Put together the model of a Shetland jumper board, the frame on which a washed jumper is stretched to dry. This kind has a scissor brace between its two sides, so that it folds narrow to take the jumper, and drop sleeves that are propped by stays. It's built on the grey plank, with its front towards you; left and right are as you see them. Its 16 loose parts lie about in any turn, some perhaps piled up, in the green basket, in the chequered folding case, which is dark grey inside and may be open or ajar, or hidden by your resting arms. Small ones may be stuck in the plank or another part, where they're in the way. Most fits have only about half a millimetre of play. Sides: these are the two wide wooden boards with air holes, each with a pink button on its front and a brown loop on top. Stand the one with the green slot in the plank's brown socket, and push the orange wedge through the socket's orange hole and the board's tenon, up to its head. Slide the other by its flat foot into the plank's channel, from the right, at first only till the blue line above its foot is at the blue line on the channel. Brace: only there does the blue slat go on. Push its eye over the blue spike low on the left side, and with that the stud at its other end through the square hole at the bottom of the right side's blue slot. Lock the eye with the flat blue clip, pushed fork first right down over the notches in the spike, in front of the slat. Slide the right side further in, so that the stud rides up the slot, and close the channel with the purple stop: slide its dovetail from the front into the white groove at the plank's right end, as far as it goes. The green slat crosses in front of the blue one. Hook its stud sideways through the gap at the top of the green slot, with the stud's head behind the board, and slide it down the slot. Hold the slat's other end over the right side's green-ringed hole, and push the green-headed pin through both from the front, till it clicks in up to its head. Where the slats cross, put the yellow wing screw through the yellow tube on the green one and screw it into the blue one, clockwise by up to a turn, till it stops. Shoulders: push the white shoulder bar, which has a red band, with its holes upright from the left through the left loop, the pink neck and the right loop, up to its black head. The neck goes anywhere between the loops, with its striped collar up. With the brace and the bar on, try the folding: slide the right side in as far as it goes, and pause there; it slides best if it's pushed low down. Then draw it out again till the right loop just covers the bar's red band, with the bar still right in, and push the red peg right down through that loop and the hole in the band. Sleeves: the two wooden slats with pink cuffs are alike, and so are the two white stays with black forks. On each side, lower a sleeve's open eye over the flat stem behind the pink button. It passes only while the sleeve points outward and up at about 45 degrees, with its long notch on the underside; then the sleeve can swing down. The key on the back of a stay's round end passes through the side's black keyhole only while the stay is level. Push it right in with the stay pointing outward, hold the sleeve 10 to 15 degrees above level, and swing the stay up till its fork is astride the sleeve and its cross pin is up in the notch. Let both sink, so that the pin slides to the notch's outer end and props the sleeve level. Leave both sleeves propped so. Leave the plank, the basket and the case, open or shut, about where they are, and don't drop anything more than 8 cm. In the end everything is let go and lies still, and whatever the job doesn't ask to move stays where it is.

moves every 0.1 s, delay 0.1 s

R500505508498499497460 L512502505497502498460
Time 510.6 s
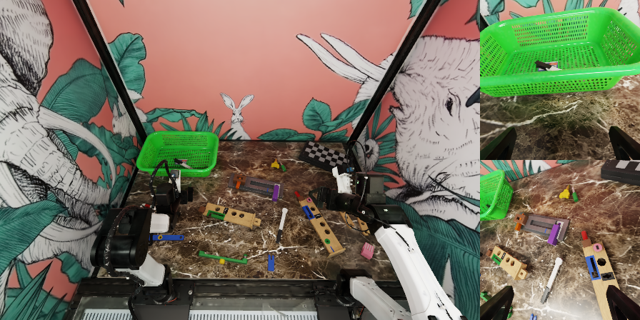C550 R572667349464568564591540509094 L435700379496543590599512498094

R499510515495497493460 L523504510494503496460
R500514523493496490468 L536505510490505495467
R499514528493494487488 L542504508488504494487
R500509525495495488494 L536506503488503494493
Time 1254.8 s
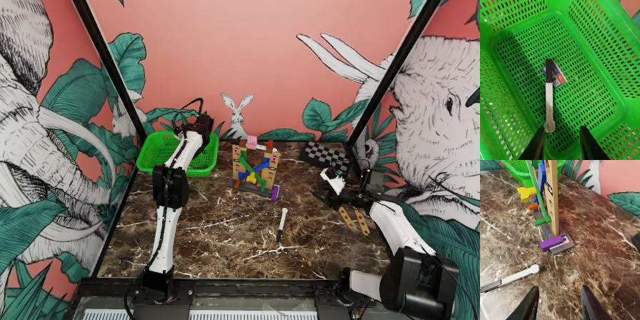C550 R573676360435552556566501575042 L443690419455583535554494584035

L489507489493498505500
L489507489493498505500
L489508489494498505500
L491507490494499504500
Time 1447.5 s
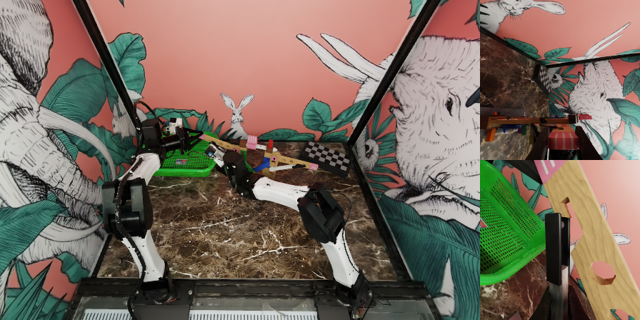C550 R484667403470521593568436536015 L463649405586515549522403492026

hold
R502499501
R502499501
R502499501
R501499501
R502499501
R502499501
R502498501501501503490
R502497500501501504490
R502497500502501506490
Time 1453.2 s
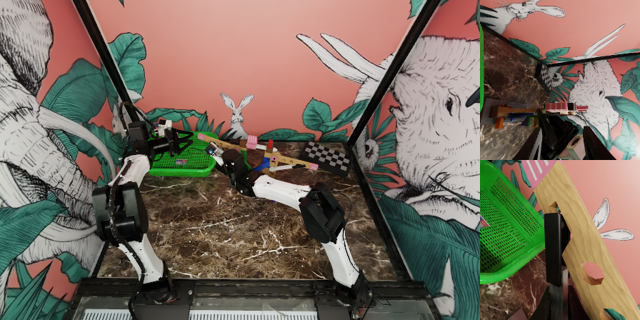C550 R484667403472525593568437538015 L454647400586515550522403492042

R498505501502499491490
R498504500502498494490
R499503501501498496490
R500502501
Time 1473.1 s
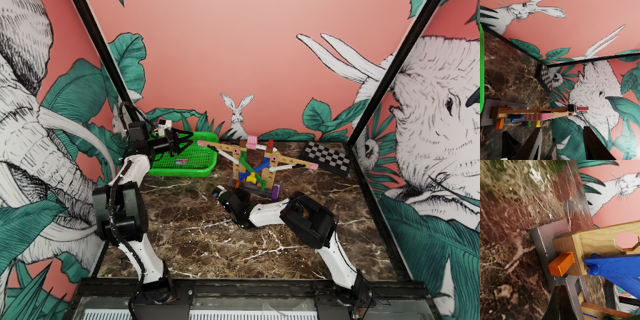C550 R501707381501543590542418538000 L454647400585515550522403492042

R531481469501504482500
R534493468500505481500
R534500468500505481500
R529500471500504483500
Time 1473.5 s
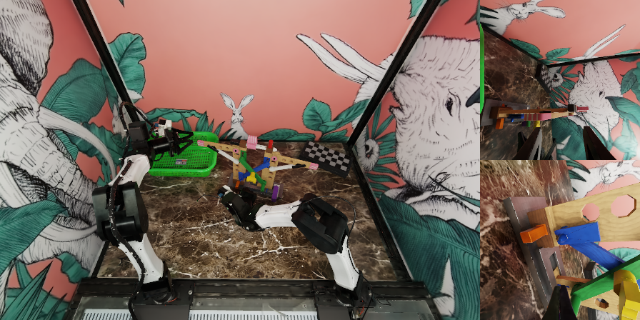C550 R510701376512539591534412533000 L454647400585515550522403492042

R525500477499501487500
R521499483499499491500
R520499485499498493500
R516498488499497495500
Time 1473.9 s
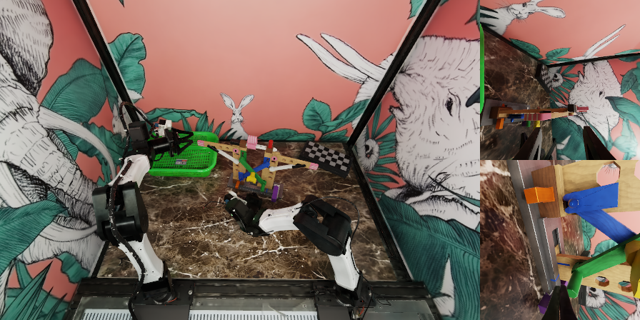C550 R518704372519538591524409533000 L454647400585515550522403492042

R511496490500497497500
R508494494500497498500
R505494497499497499500
R504494498499496499500
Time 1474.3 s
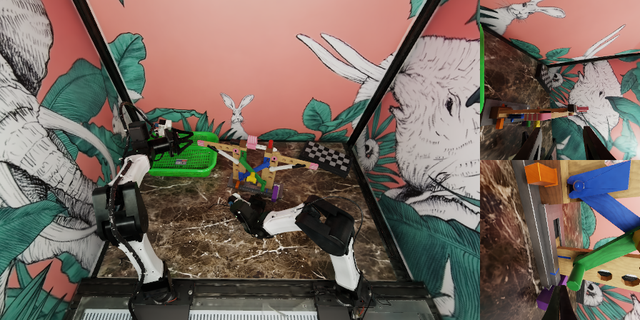C550 R522705372520537591522408532000 L454647400585515550522403492042

R503495498498496499500
R502497498498495499500
R500497495498495499500
R499497492498495499500
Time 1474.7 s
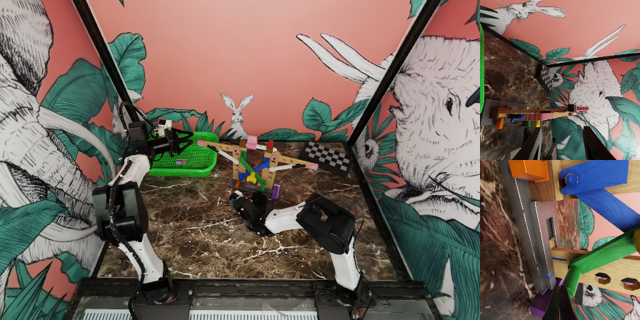C550 R523704375520536591522408531000 L454647400585515550522403492042

R498498490497495499500
R497498489497496499500
R498497489497496499500
R498497489497496499500
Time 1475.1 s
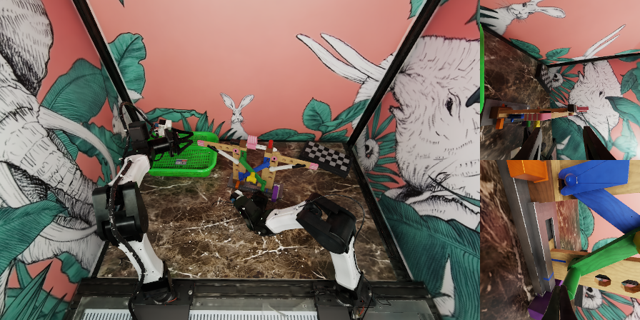C550 R523704375519536591522408532000 L454647400585515550522403492042

R499498491497497499500
R499501493498498498500
R498504494498498498500
R499505495
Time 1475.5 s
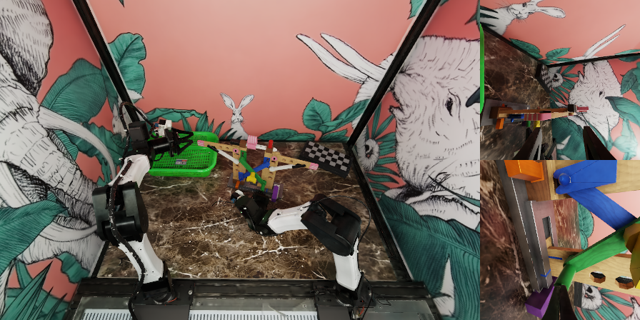C550 R524703374517537591522408533000 L454647400585515550522403492042

R499503497
hold
hold
hold
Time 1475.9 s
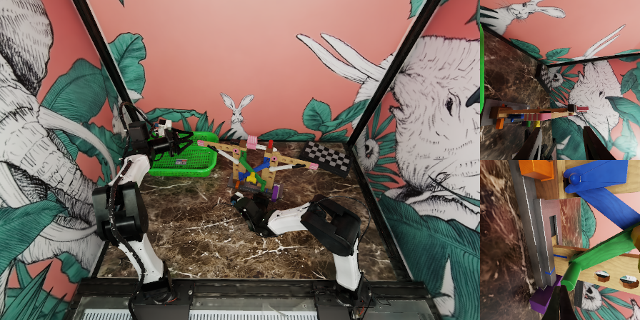C550 R524704373517538591520408535000 L454647400585515550522403492042

R500500502
R500501504
R501500505
R501500507
R502500509
R502500510
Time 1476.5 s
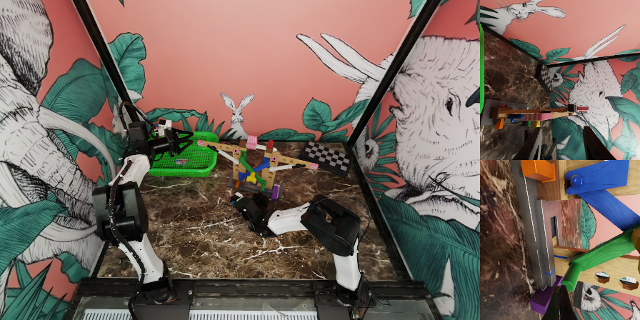C550 R523704373516538591519408535000 L454647400585515550522403492042

R501499510
R501498510
R501498510
R500498511
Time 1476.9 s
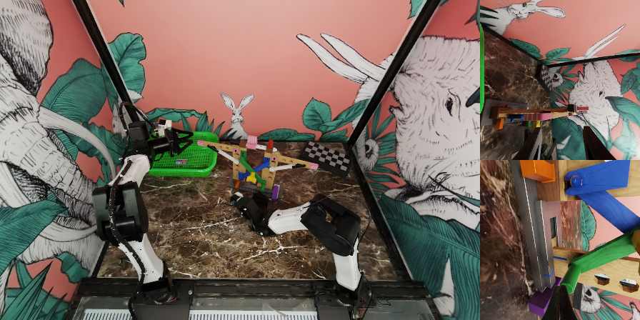C550 R523704373516539591518408536000 L454647400585515550522403492042

R500498511
R500498510
R499498509502501502500
R499498509502501502500
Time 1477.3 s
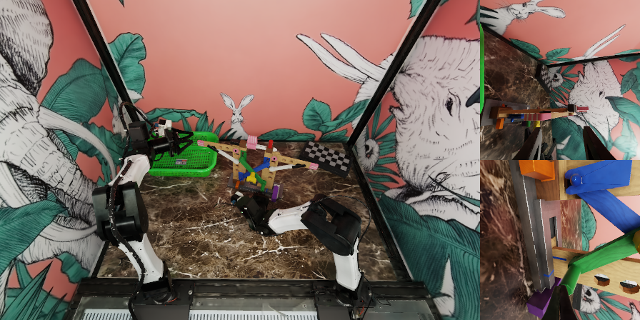C550 R524704374516539591518408536000 L454647400585515550522403492042

R499499508
R499501505
R500504502
R501504501
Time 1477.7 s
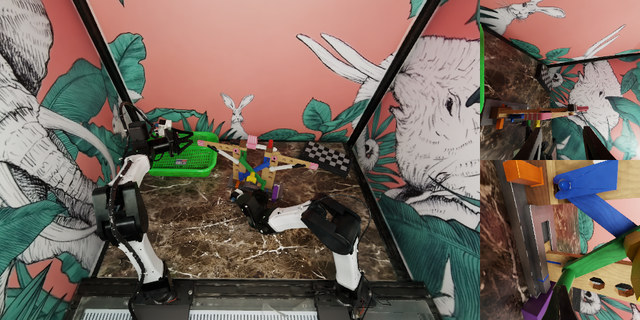C550 R523702376515537591520408534000 L454647400585515550522403492042

R501502501
hold
hold
hold
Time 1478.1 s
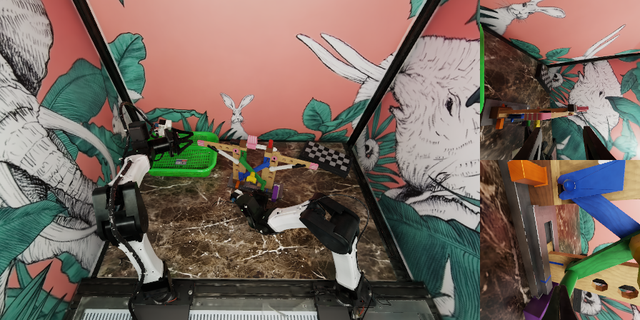C550 R523703376515538591520408534000 L454647400585515550522403492042

R497500490
R493501478
R486497473505500500500
R481493470510501500500
R481487479515502501500
R486483489519505501500
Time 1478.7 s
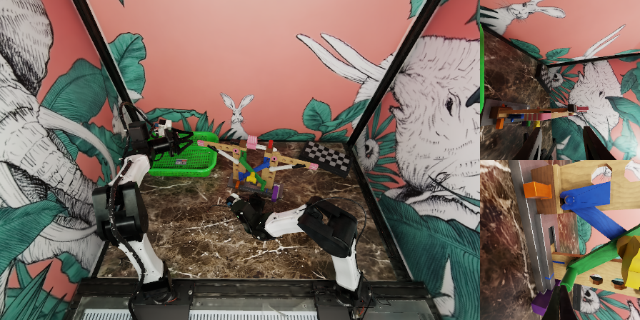C550 R518702371514533593521407530000 L454647400585515550522403492042

R488474497521506498526
R486465498521506496526
R483459496519505494518
R483457494516505494500
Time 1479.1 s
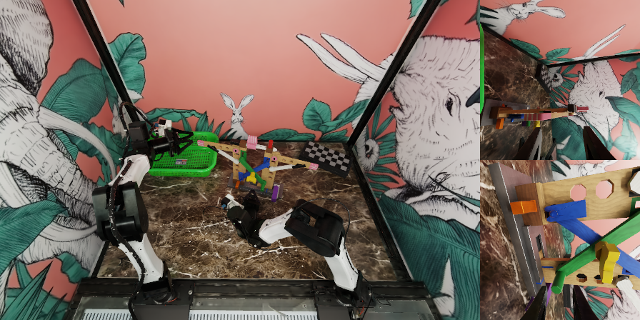C550 R513696371518513597517402510026 L454647400585515550522403492042

R491465497513506495500
R499474501510507496500
R503485502506506497500
R504490503504504498500
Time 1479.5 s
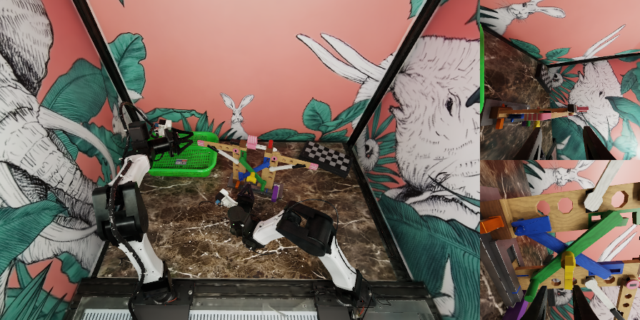C550 R510688372523501597514401498026 L454647400585515550522403492042

R503492504502502499500
R503495506
R502498505
R500500502
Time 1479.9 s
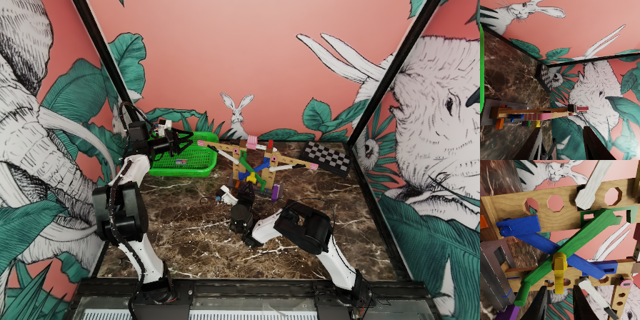C550 R512686375527498596513401495026 L454647400585515550522403492042

R498501499
R497501498
R497501498
R497502498
R497501498
R497501498
R498501498
R499501499
hold
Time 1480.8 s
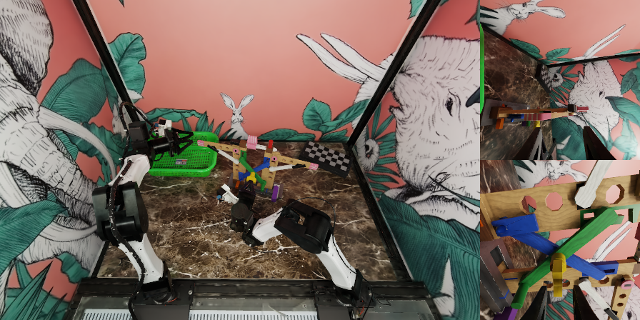C550 R512686375527498596513401495026 L454647400585515550522403492042

hold
hold
hold
hold
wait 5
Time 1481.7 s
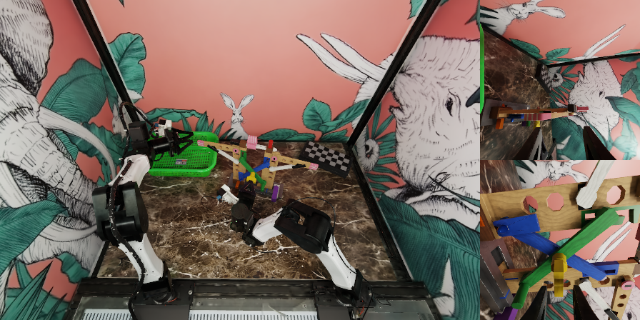C550 R512686375526499596512401495026 L454647400585515550522403492042

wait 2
R501500506
R502500512
R503500516
R503499518
R503498518
R501498516
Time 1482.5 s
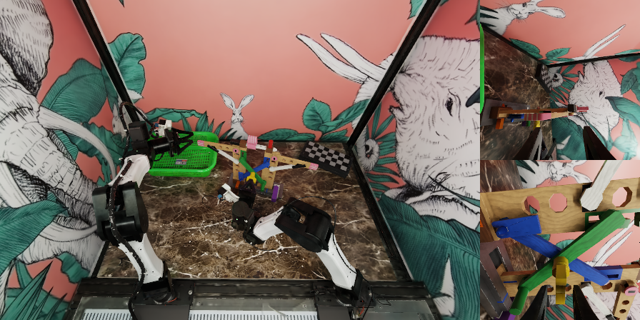C550 R513686377525499597511401496026 L454647400585515550522403492042

R499499511
R498500508
R499500506501500502494
R500499506502501502494
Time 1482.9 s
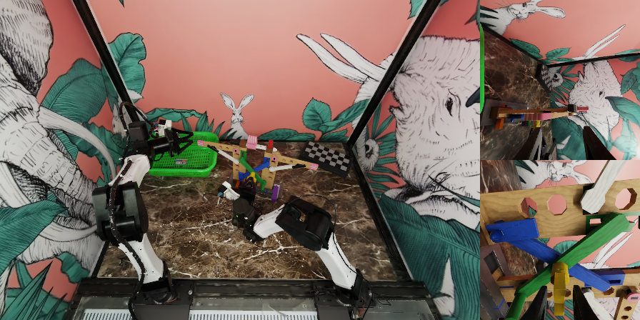C550 R513686379525499597510401496025 L454647400585515550522403492042

R500499506502501502488
R500499506502501502489
R501497505502501502491
R502500503500501501494
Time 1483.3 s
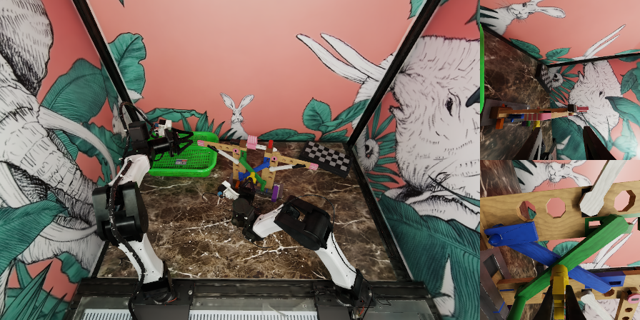C550 R512686380525498597512401495010 L454647400585515550522403492042

R501501502500500500494
R501501502500500500495
R501501502500500500504
R501501502502500509500
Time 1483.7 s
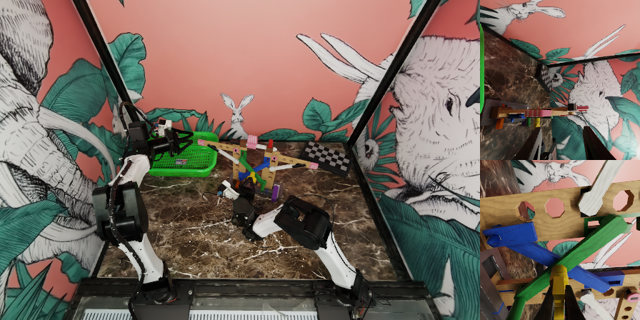C550 R512686380525498597512401495010 L454647400585515550522403492042

R501501502504500518500
R501501501506500522500
R501501501506500524500
R501501501506500524500
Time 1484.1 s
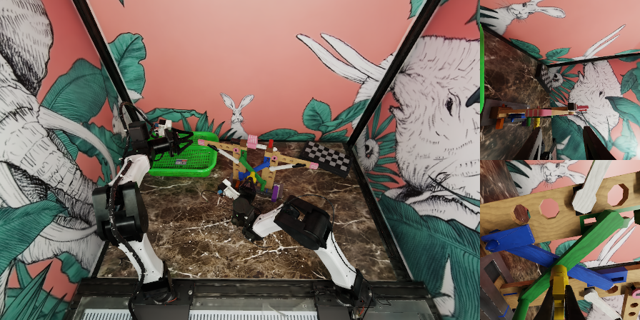C550 R512686380526498597521403492010 L454647400585515550522403492042

R501501501506500524500
R501501501505500520500
R501501501504500517500
R501501501504499515500
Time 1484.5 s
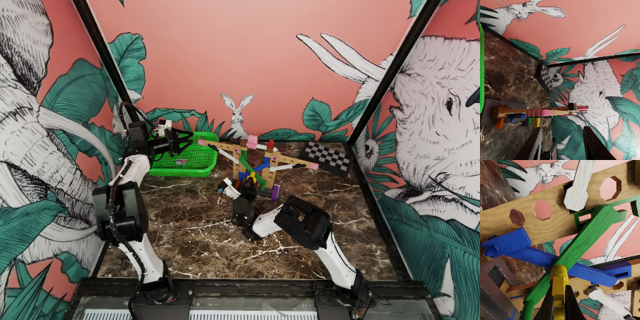C550 R512686380526498597530405490010 L454647400585515550522403492042

R501501501504499514500
R501501501504499514500
R501501501504499514500
R501501501504499514500
R501501501503499513500
R501501501503499513500
R500501501503499513500
R501501501503499513500
R501501501503499513500
R501501501503499513500
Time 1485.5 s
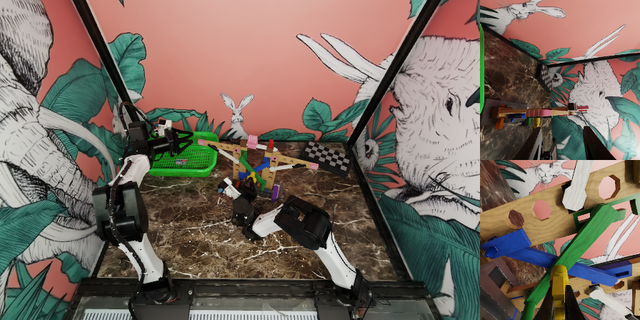C550 R512686380526498596532406489010 L454647400585515550522403492042

R500501501502500507500
R500501500500500500500
R500501500500500500519
R500501500500500500519
R500500500500500501512
R497498497
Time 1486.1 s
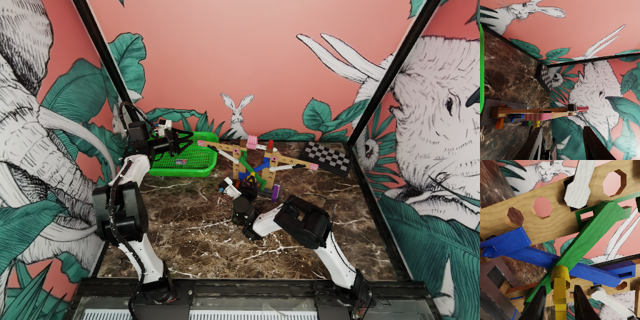C550 R513686381527498596531405489028 L454647400585515550522403492042

R496497496
R496497496
R493497487 L492499495
R491497477 L483497490
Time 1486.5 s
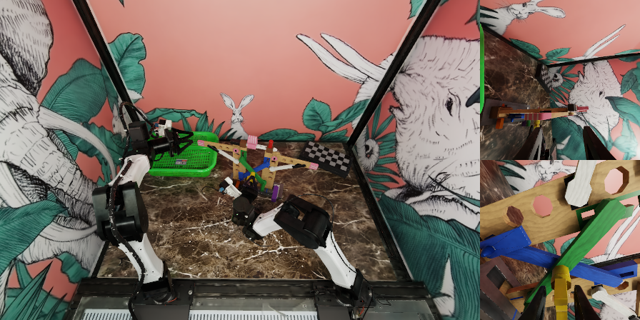C550 R514687381527498596531406489028 L454647400585515550522403492042

R488497465 L476496484
R488497458500499500500 L470493479
R493491460498495500500 L475489478
R497484466496491501500 L482485479503503500500
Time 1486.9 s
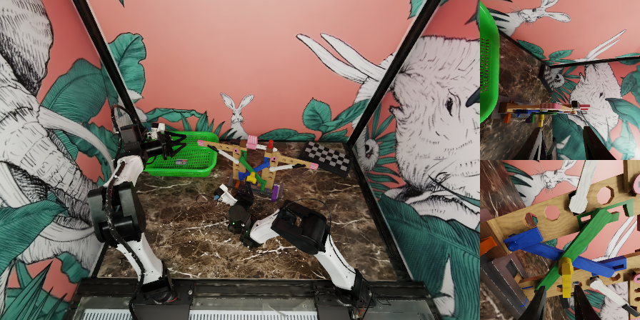C550 R508688373523499597531405492028 L446649398584517551522403495042

R502479478497493503500 L492482483504503501500
R505477482497494504500 L499483486504503501500
R507487483495494501500 L502484489504503500500
R510496481493493498500 L503485491504503500500
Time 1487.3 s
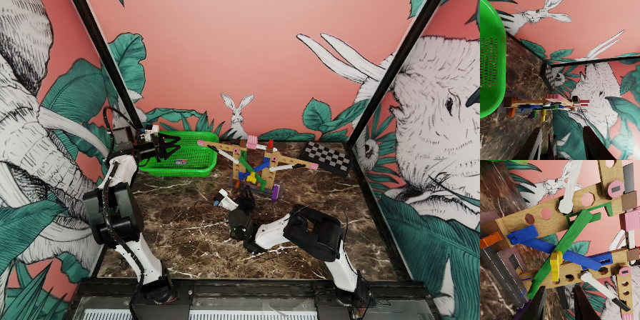C550 R508683366517502599534406496028 L442649395584517551523403495042

R508495482493493498500 L502485492504502500500
R506495486495495499500 L501485493503502500500
R503496487496494500500 L501486494503501500500
R502499486495493501500 L500490496
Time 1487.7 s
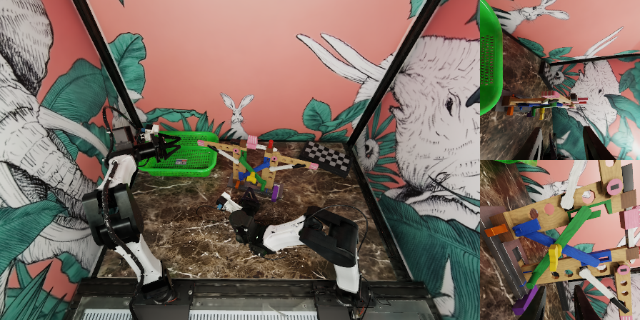C550 R510682363511508599532406504028 L442647394585516550522403493042

R501499486495492501500 L500496498
R501495485495492502500
R502495485496493503500 L499504501
R502497487497494502500 L499504501
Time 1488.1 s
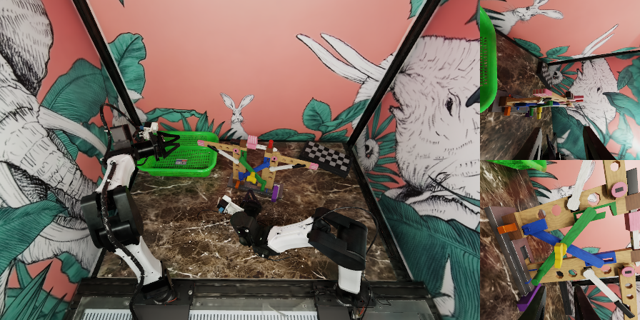C550 R510682361504513599533406511028 L443644393586515549523403491042

R502498490498496501500 L499504501
R502498492 L499503501
R503496493 L500503501
R503494493 L500503501
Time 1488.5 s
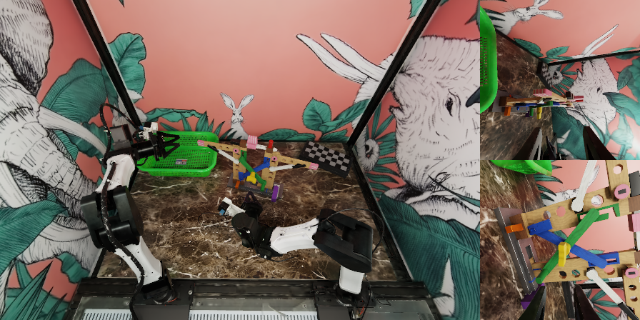C550 R510683359501516599533407515028 L442644393586515550522403491042

R503494493 L500503501
R502493495 L500503501
R502496497 L500504501
R502499499 L500504501
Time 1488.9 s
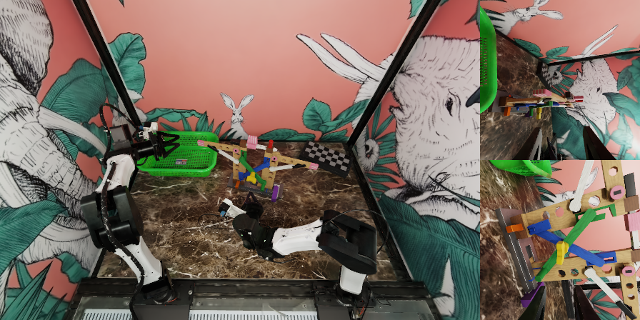C550 R510682358499516599534407515028 L442644393585515550522403491042

L500504501
L500503501
L500503501
L500502501
L500502501
L500502501
L500502501
L500502501
L500502501
hold
L500502501
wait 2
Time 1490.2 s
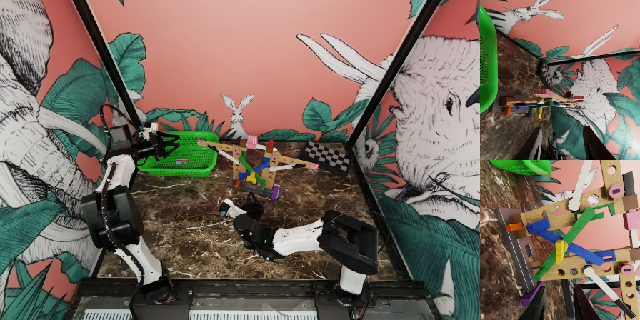C550 R511682357500516599533407515028 L442645393585515550522403491042

hold
hold
hold
hold
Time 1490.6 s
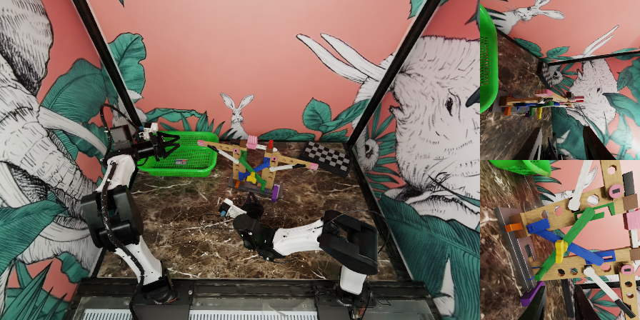C550 R511682357500516599533407515028 L442645393585515550522403492042

hold
hold
hold
hold
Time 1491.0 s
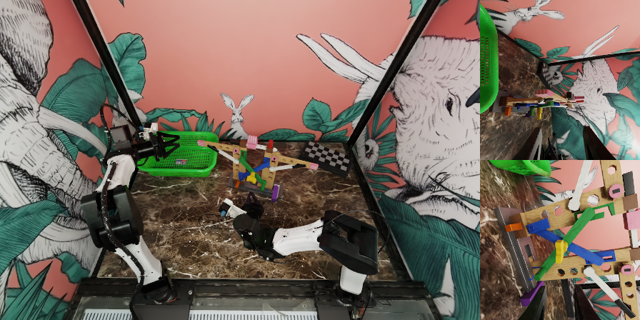C550 R511682357500516599533407515028 L442645393585515550522403492042

hold
hold
hold
hold
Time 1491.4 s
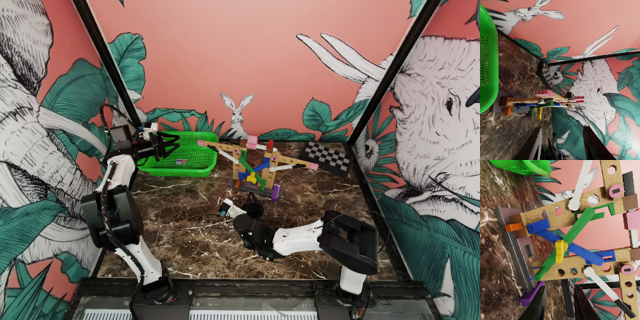C550 R511682357500516599533407515028 L442645393585515550522403492042

done
